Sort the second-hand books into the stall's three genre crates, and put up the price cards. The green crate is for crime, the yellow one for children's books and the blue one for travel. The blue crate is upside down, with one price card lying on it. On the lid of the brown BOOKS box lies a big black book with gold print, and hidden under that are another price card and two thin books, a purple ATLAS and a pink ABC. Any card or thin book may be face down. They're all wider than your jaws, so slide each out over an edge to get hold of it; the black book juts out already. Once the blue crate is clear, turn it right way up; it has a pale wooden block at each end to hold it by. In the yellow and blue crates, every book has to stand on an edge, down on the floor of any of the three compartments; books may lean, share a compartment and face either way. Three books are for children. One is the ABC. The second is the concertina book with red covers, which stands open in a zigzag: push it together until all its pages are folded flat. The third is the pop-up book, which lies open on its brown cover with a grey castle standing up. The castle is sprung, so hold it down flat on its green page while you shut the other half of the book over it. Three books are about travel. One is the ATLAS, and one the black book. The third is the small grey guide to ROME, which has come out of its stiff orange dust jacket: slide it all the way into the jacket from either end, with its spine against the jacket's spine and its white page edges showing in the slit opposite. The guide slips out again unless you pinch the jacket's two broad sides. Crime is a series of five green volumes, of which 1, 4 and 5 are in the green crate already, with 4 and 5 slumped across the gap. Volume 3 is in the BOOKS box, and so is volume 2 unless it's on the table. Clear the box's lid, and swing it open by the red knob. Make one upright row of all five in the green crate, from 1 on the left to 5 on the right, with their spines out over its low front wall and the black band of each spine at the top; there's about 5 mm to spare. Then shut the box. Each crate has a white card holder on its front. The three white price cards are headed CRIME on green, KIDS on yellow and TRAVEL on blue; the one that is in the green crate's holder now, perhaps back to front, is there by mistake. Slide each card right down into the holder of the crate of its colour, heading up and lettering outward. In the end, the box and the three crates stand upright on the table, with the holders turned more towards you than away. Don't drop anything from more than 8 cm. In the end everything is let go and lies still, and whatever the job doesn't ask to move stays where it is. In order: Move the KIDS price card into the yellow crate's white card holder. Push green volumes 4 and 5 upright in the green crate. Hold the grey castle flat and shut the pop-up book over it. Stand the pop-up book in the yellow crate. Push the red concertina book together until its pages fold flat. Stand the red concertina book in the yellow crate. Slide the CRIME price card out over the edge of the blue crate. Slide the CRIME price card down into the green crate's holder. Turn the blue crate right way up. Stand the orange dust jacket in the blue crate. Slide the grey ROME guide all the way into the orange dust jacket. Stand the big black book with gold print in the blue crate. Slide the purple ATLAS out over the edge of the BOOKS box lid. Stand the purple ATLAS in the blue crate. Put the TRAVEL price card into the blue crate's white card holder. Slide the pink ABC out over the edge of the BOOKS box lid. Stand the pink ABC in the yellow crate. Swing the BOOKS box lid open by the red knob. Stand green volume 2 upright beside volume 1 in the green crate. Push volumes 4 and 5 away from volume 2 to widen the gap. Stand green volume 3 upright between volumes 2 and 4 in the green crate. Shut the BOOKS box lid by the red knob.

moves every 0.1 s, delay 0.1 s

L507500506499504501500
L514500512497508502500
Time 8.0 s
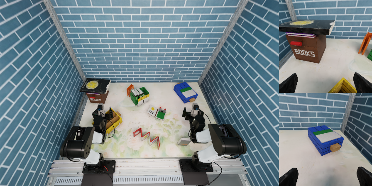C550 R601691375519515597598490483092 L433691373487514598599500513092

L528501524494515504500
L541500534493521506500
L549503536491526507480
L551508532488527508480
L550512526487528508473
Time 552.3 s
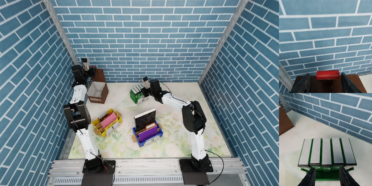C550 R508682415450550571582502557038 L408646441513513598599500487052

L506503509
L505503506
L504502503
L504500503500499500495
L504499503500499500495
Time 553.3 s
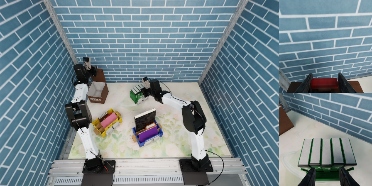C550 R508682415450550571582502557038 L410647443513514598599500487042

L499501500500500500495
L499501500500500500495
L499501500500500500495
L500501500500500500495
L500501500500500500495
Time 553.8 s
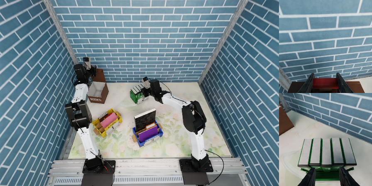C550 R508682415450550571582502557038 L409647443512514598599500488036

L500501500500500500495
L500501500500500500509
hold
hold
hold
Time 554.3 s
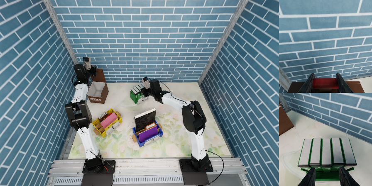C550 R508682415450550571582502557038 L409647443512514598599500488036

L498502494
L496503487
L496504480
L497506473
L497508469496501500500
L497510467496501501500
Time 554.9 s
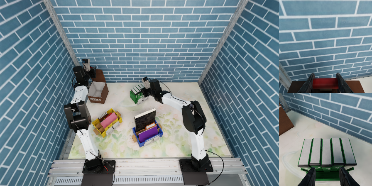C550 R508682415450550571582502557038 L409647439512511599599500488036

L496514464496501501500
L496517461496501501500
L496521460496501501500
L496524460496501501500
L496527461497501501500
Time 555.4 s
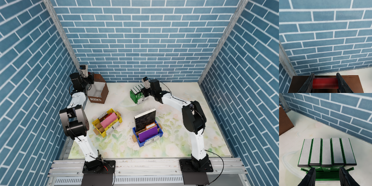C550 R508682415450550571582502557038 L407651426512512599599500488036

L496530463497501501500
L497533466497501501500
L497535468497501501500
L497538471497500501500
L497540473496500501500
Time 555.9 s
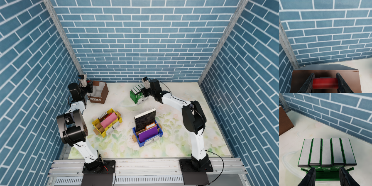C550 R508682415450550571582502557038 L406662413512513598599500488036

L498542476496500501500
L499543479496501501500
L499540483497501501500
L499534488
L500529492
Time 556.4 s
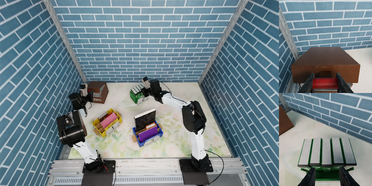C550 R508682415450550571582502557038 L405678404512517598599499488036

L500525494
L500515496
L501510497
L501506498
L501507498
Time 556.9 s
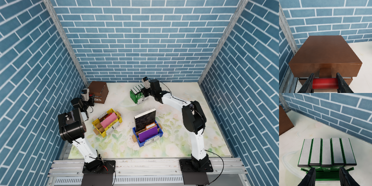C550 R508682415450550571582502557038 L404688403512519597599499488036

L501506498
L501503498
L501502498
L501502498
L501504498
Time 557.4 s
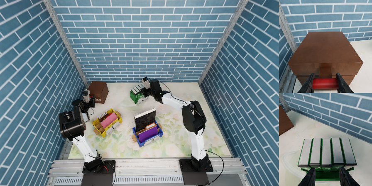C550 R508682415450550571582502557038 L404692403512519598599499488036

L501503498
L501500498
L501499498
L501499498
L501499498
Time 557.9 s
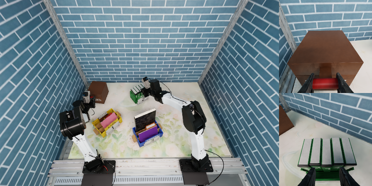C550 R508682415450550571582502557038 L404694403512517598599500488036

L501499498
L501499498
L501499498
L501499498
L501499498
L501500498
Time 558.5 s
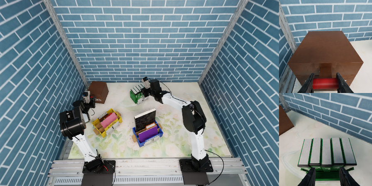C550 R508682415450550571582502557038 L404693403512517598599500488036

L501500498
L501501498
hold
hold
hold
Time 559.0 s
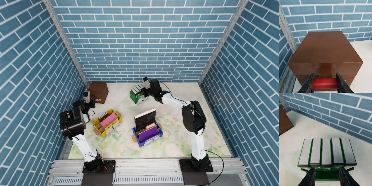C550 R508682415450550571582502557038 L404693402512516598599500488036

L501501499499500500524
L501501499499500500524
L499499501499499500514
L497496502
L497495502
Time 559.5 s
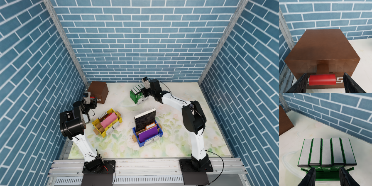C550 R508682415450550571582502557038 L405695401513518598599499487059

L497494503
L496492497
L495490491
L495490484
L496494481
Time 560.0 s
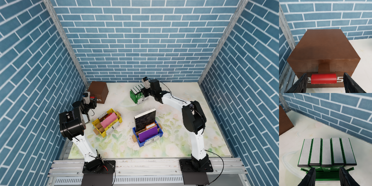C550 R508682415450550571582502557038 L404694400512518598599499488059

L499498482
L502499486
L503498488
L503498489
L502497489
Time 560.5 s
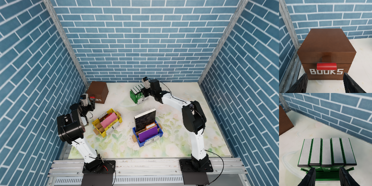C550 R508682415450550571582502557038 L403693395511518598599499489059

L501497489
L501497490
L502498493
L503499496
L503500497
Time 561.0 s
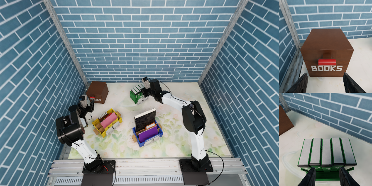C550 R508682415450550571582502557038 L402692392511518598599499489059

L503500497
L503500497
L502499498
L501497499
L500497500
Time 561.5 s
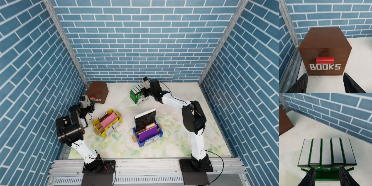C550 R508682415450550571582502557038 L403692391512518598599499488059

L500498500
hold
hold
hold
hold
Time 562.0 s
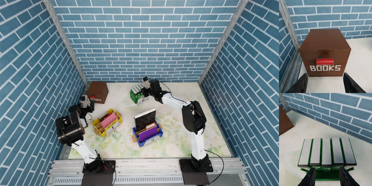C550 R508682415450550571582502557038 L403692391512517598599500488059

R505495494500500500510
R509490488500500500510
R516481477499500500522
R522470468500500500517
R525456464502500501526
R526450464503500502518
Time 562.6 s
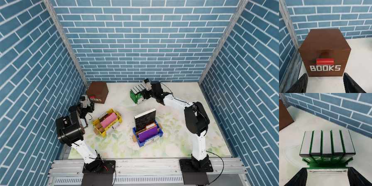C550 R511682409451553569582502557068 L403692391512517598599500488059

R524460469502500502518
R521475473500500500509
R515492481498499499505
R510501486497499498500
R507503490497499499500
